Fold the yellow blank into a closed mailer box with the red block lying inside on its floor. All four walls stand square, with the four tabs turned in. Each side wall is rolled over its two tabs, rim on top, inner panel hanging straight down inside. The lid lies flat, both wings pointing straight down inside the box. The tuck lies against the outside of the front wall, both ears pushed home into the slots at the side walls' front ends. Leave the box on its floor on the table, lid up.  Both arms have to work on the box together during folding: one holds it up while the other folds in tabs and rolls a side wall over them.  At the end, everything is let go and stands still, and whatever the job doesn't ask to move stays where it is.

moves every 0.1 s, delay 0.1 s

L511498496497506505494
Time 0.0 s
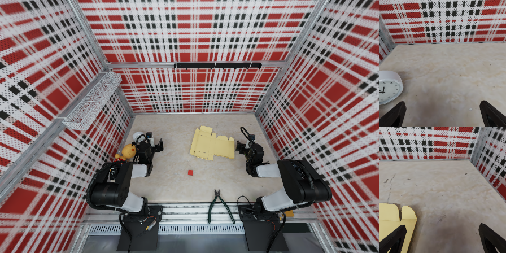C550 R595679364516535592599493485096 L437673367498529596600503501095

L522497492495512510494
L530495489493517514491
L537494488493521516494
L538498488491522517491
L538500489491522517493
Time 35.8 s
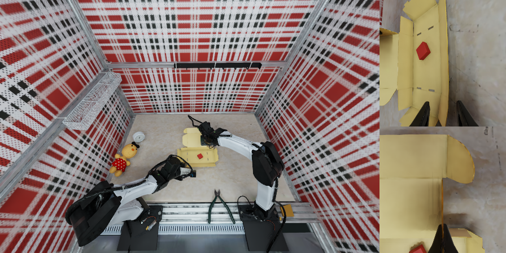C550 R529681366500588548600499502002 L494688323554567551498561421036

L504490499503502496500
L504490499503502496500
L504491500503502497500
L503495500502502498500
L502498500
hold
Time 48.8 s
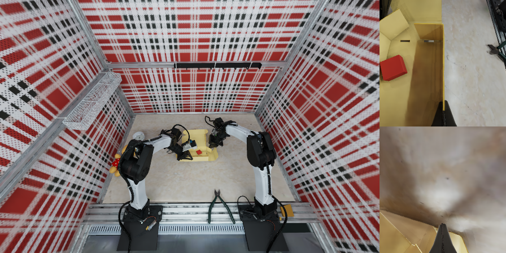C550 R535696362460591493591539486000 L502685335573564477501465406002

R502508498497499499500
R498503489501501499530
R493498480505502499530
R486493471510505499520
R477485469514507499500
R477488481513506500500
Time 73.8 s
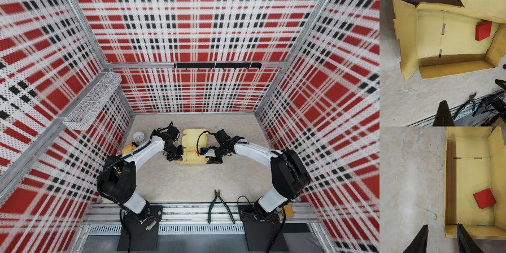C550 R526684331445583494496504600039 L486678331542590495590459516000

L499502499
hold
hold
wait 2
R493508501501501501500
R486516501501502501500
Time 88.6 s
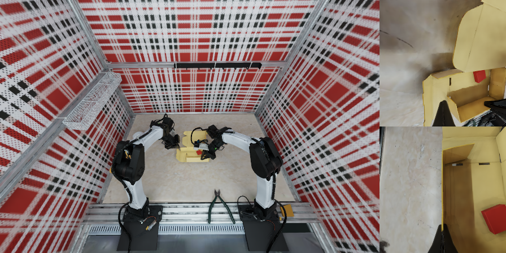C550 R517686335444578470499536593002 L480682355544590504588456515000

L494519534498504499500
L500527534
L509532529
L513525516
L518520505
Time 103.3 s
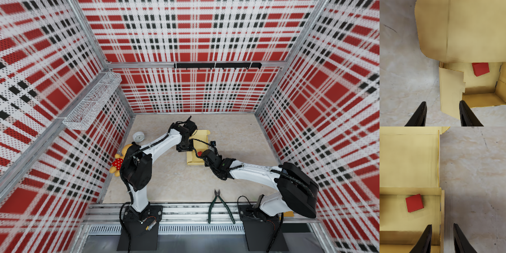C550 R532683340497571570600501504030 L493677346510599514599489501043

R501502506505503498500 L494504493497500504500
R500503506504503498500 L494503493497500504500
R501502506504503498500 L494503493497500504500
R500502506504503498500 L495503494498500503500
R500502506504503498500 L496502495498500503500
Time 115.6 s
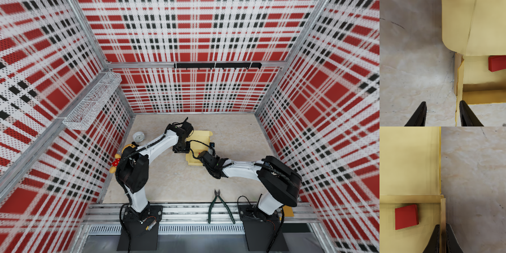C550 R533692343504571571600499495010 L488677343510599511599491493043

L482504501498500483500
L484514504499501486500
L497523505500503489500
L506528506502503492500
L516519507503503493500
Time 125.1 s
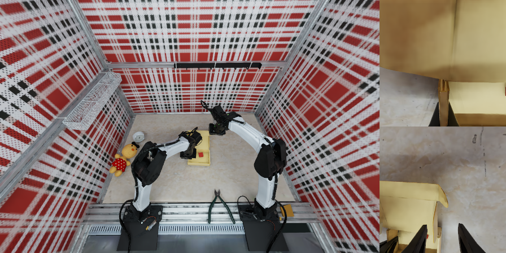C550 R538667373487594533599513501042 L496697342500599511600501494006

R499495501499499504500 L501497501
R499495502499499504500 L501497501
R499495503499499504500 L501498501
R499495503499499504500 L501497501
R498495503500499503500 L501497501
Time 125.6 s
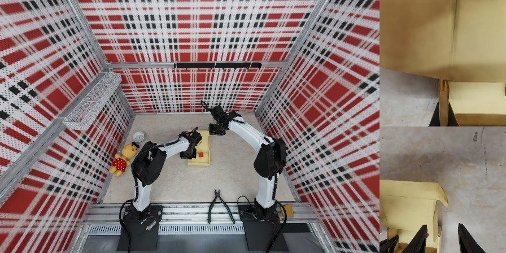C550 R538667373487594532599514501042 L496697342500599511600501494006

R498495503500499503500 L501498501
R498495503500499503500 L501498501
R498495502500499504500 L501498501
R497495502500499504500 L501497501
R497495502500499504500 L501497501
R498495502500499503500 L501498501
R498495502500499503500 L501497501
R498495502500499504500 L501497500
R497495502500499504500 L501498501
R497495502500499504500 L501498501
R498495502500499503500 L501498501
R498495502500499503500 L501498500
R498495502500499504500 L501498501
R497495502500499504500 L501498501
R497495502500499504500 L501498500
R498495502500499503500 L501498501
R498495502500499503500 L501497501
R498495502500499504500 L501498501
R496505507501498505500 L501498500
R494514511501497506500 L501498501
R495515511501498505500 L501498501
R496518512501497505500 L501498500
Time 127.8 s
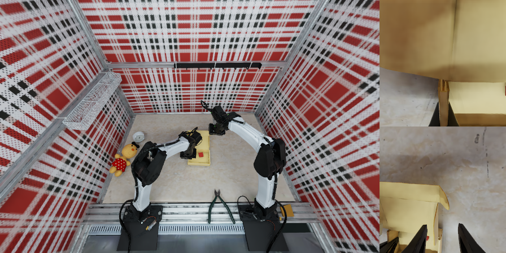C550 R538669374486593533599515501042 L496697342500599511600501494006

R495517512502497506500 L501498500
R495516512502497506500 L501498500
R495512511502497506500 L501498501
R495510510501498505500 L501498501
R495509508501498505500 L501498500
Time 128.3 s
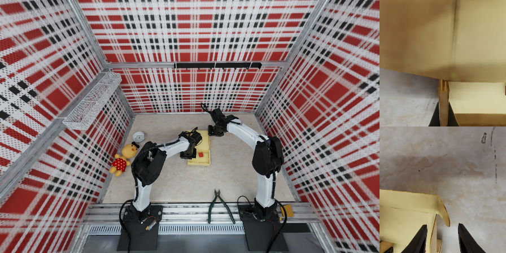C550 R537676377483593534599517503042 L496697342500599511600501494006

R495509507500498504500 L501498501
R496509506500498504500 L501498501
R497507504500499504500 L501498500
R498504503500499504500 L501498500
R498502502499501498474 L501498500
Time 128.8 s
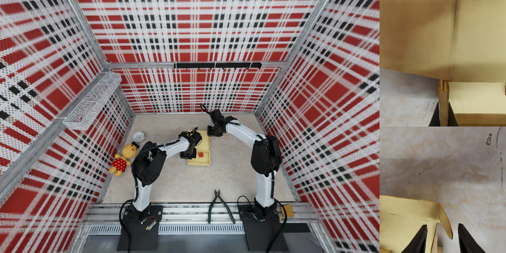C550 R536679379482592535598518504042 L496697342500599511600501494006

R497500503499504493474 L501498501
R497499503499506489482 L501498501
R496497502499508486495 L501498500
R498496499498509485494 L501498500
R501497499498510484500 L501498500
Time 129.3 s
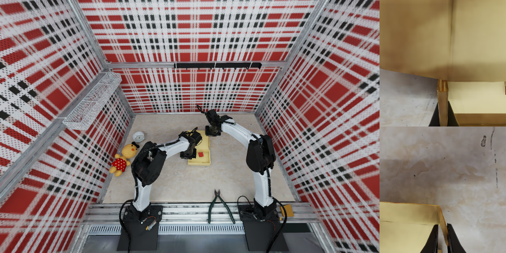C550 R535679380494593535600506500012 L496697342500599510600500494006

R505499497498508488500 L501498501
R507499497498506493500 L501498500
R507499497498505497500 L501498500
R505497500500504499500 L501498501
R503497501 L501498501
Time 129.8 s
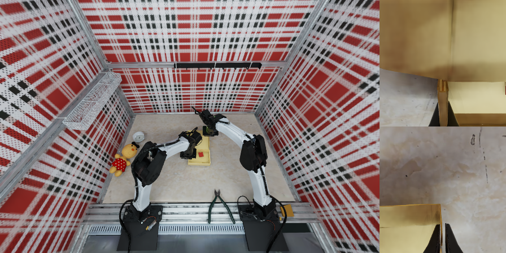C550 R535679379508594534600494493009 L496697342500599510600500494006

R502498501500502500492 L501498501
R501498501500501500492 L501498501
R501498501 L500498501
R501498501 L500498501
R501498501 L500498501
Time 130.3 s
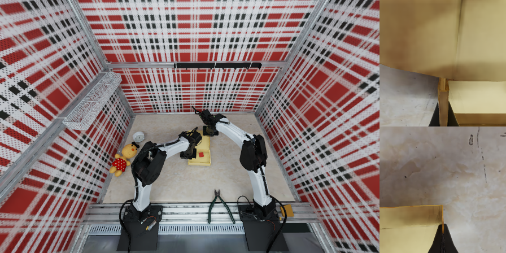C550 R535679379508594534600494493002 L496697342501599510600500494006

R502498501 L500498501
R501498501 L500498501
R501498501 L500498501
R501498501
R501498502
R501498502
R501498502
R501499501
R501499502
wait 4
L500500500501500500512
L500500500501500500512
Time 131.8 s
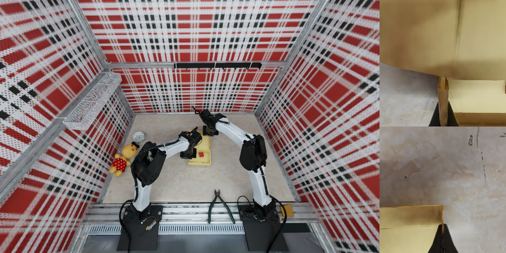C550 R535679379508594534600494492002 L496696342501599511600500494008

L500500500500500500507
hold
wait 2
L500495499503500499507
L500489499506500498507
R499500500500500500515 L498478498511500496500
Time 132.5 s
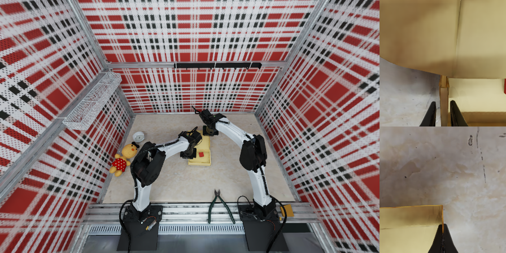C550 R535679379509594534600494492002 L496695343501599512600499494021

R499500500500500500515 L497471497515499494500
R500498499500500501530 L496467499518499491500
R500496498500500500519 L496466502519498489500
R499491496500500500510 L498470515520498488506
R499485494 L501474526521499488506
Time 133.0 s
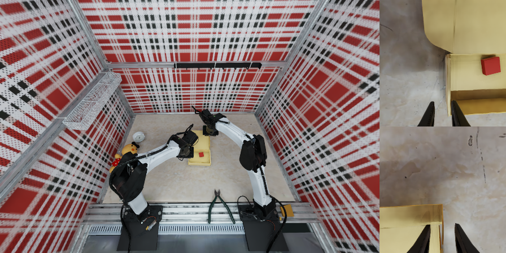C550 R535679379509594534599493492033 L493681341511594531599491493024

R499481493 L503481533521500489509
R498478491 L501484537522500490506
R497475490 L502486538523501490509
R496472489 L503486539525501490507
R496477479494500504500 L504487540527501490509
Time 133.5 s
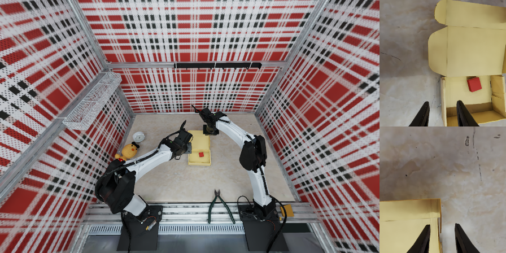C550 R535675378510594533599492493034 L493673350522582553597480491038

R496482468487500505500 L504488541528500490506
R495489463483500507500 L505490539527500490500
R495498462482500507500 L505490537525500491500
R495506464482500506500 L505493532522500492500
R495506471486500506500 L504497526517500494500
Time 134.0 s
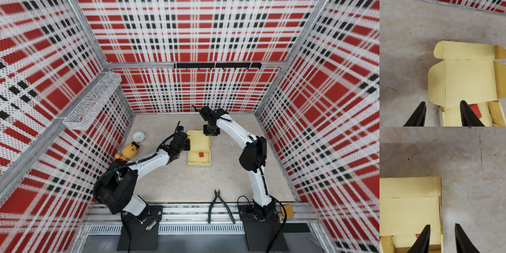C550 R534671371506598521600495494034 L493671361529563572595473485045

R496503479490500505500 L503503521514500496500
R496502485493501504500 L502504519512499497500
R498502488495501503500 L501506517511499497500
R498501490496501502500 L500508515510499497500
R498501491496501502500 L499508514510499498500
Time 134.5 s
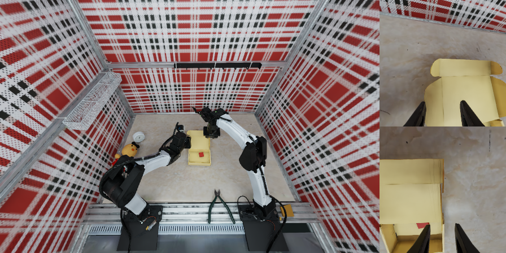C550 R534672367504599514600497494034 L494671367531551580594471482045

R499501491496501502500 L499508514510499498500
R498501492496501502500 L499507512509500498500
R498501492497500502500 L498506509507500498500
R498501493497501502500 L498505506505500499500
R498501493497501503500 L499505504504500499500
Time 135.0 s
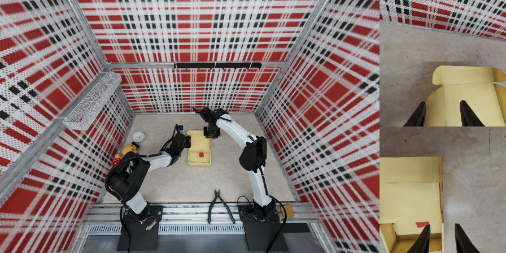C550 R534672366504599513600497494034 L494671371531544584594471480045

R497501493497501503500 L499507503
R497501493497500502500 L498509502
R497501493497500502500 L498510502
R498501493497501502500 L498511501
R498501493497501502500 L498511501
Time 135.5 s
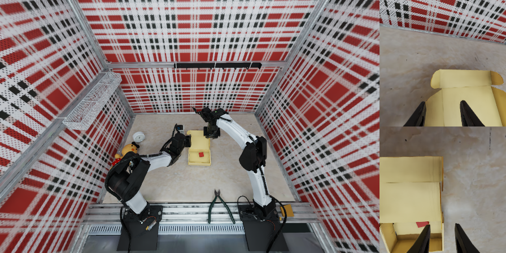C550 R534672366504599513600497494034 L494670371532542585593470480045

R498501493497501502500 L498511501
R498501493497501502500 L498511501
R498501493497500502500 L498511501
R498501494498500502500 L498509501
R499501495 L499504502
R500500496 L500499502
R499498497 L501498502
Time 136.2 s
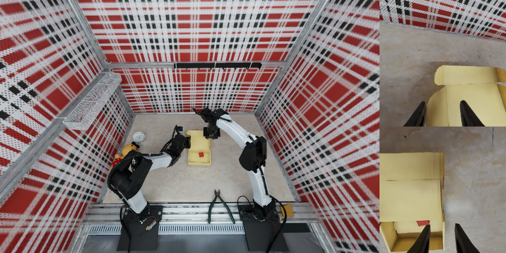C550 R533672365503599511600498494034 L493673371531542585594471480045

R499498497
R499498497
R499498497
R499498497
R499498497
R499497498
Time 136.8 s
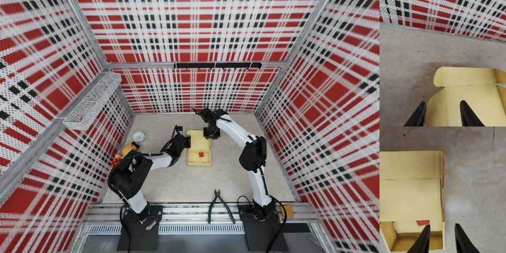C550 R534673365503599510600497494034 L494673371531541586594471480045

R499495500
R499494500
R499494501
R499494500
R500493501
R500493501
R500500501499500500500 L503504509499501498500
R500506501496500500500 L505507518498502496500
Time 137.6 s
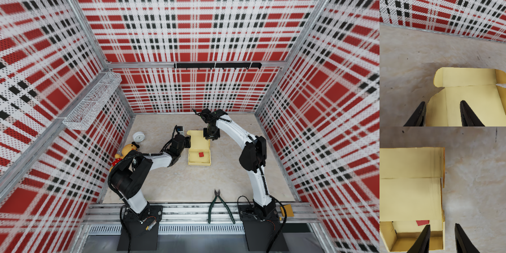C550 R533674364503600509600498494034 L493673372531541586594471480045

R500513501493500500500 L508509526497503494500
R500520502491500499500 L512504529498504492500
R500528501489499497500 L515499525500503493500
R503530500488499497500 L516497520501503494500
R504521499491500497500 L513495512501502495500
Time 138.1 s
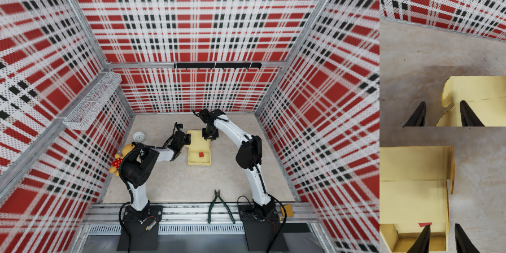C550 R531678365502600503600498494034 L494680381533544584593468480045

R505512498494499498500 L509493507501502496500
R504506498496499499479 L507491504501498502472
R503504499497499499479 L507491504502495508472
R503504500498499499476 L507492503502493514481
R503504501498499499486 L507496500501491518500
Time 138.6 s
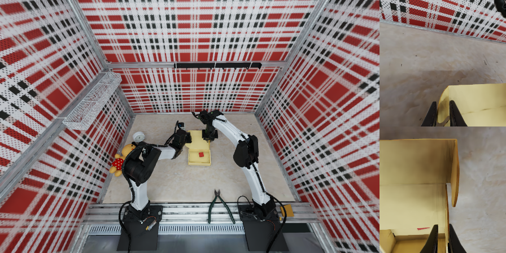C550 R532681364503600498600497494009 L496678384531543585593470481017

R503505501 L504501498499490521495
R503505501 L501503498499489522500
R503505501 L499504498499489523500
R502505501 L499504497499489523500
R502505501 L498503497498491517495
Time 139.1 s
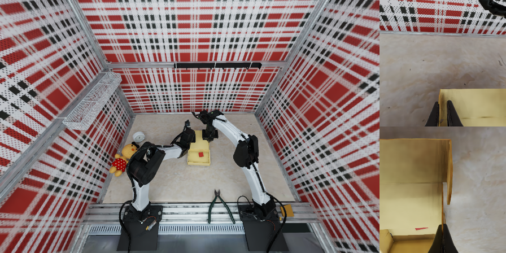C550 R532681364504600498600496494002 L499677384512546588599492491012

R502505501 L497503497498494512495
R502505501 L497503496498496507500
R502505501 L499502497498498505500
R502505501 L501501497499499503500
R503504501 L503501497499499503500
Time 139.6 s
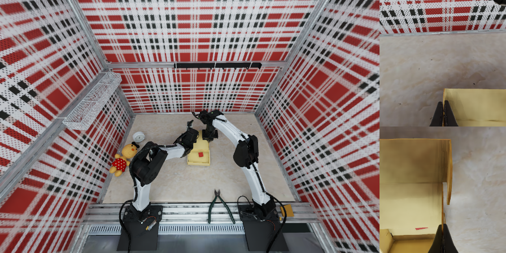C550 R532681364503600498600497494002 L497678384502547588600502496004

R503504500 L503500497499499502496
R503504500 L503500497
R503504500 L502500498
R503504500 L502500498
R503504500 L503500498
R503504500 L503500498
R503504500 L503500498
R503504500 L503500498
R503504500 L502500498
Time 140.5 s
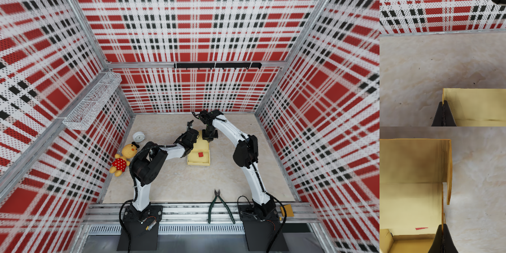C550 R532681364503600498600497495002 L497678384502547588600503496002

R503504500 L502500498499500502515
R503504500 L502500498499500501515
R503504500 L502500498500500501511
R503504500 L502499498
R503504500 L503499499
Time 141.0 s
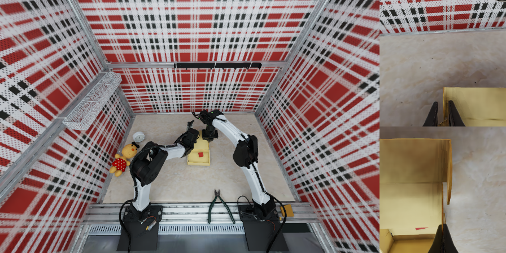C550 R532681365503600497600497495002 L497678384501548588600504497015

R503504500 L503499499
R503504500 L502498497500500500519
R503504500 L502497495500500500519
R502504500 L502494490500500500510
R502503500 L502492486
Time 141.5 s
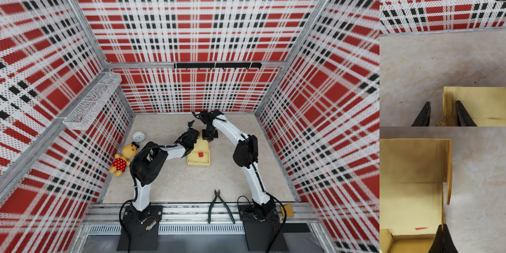C550 R532681365503600497600497495002 L498678383501548588600504497033

R502503500 L501489481
R502503500 L499485479
R502503500 L497480479
R502503500 L497477480502499498500
R502503500 L494483481501501490506
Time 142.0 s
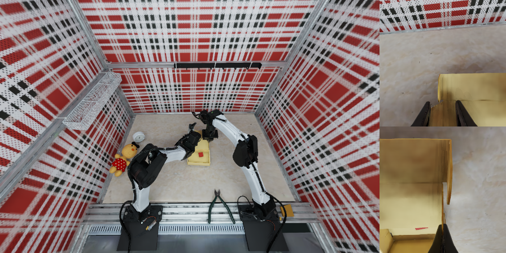C550 R532681365503600497600497495002 L499677378501549587600506496033

R502503500 L491489481499503483506
R502503500 L491493482498505476510
R502503500 L494491486498506471507
R502503500 L496488489499507468511
R502503500 L499487488500508467508
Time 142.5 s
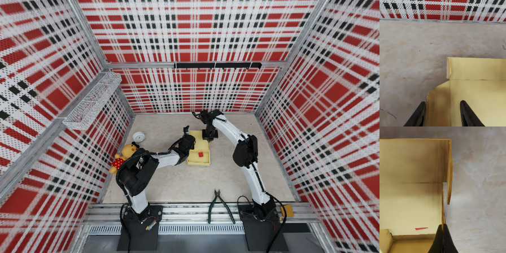C550 R532681365503600497600497494002 L494679370511552585599490493047

R502503499 L501487487500510467511
R502503499 L502487487500511467507
R502503499 L502486487501511467505
R502503499 L503486486501512467500
R502503499 L503486485502513467500
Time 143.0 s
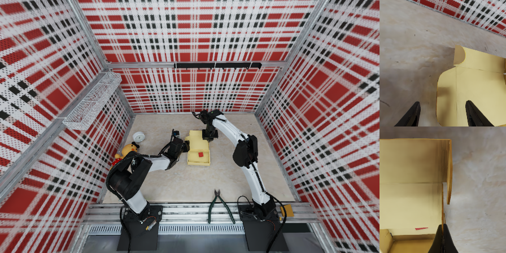C550 R532681365503600497600497494002 L489682365533550580590458489059

R502503499 L503485485502514467500
R502503499 L511485495504512475500
R502503499 L518486504504510483500
R502503499 L521490508504507489500
R502503499 L519488511504505492500
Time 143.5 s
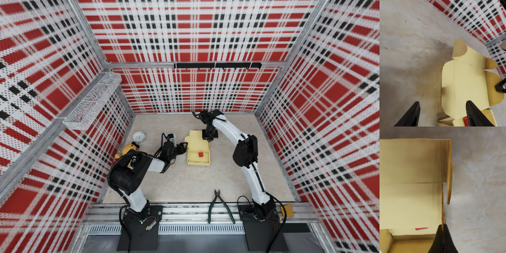C550 R532681365503600497600497494002 L489684363551540576574435484060

R502503499 L516487510505504494500
R502503499 L513488507504504495500
R502503499 L513490505503504496500
R502503499 L513492504503503496500
R502503499 L513493505502503496500
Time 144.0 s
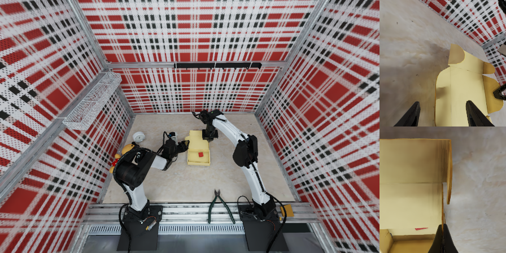C550 R532681365503600497600497494002 L491684367553538576572433482060

R502503499 L513494505502503497500
R502503499 L510493504502503497500
R502503499 L508492502502503497500
R502503499 L507493499502502497500
R502503499 L507493498502502497500
